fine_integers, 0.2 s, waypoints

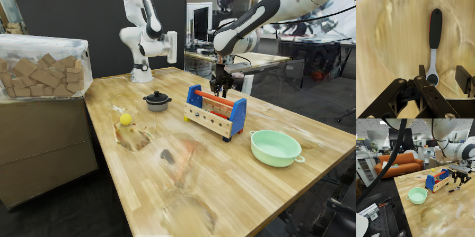R 750 -90 80, -1 0 -100, 15 99 0, 47. Camera 217 594 426, 69 -53 -49, -61 -79 -1
75028,-9034,7977,-2420,-31266,-58,4685

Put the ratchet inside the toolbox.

74943,-9186,5347,-2420,-31264,-115,4643
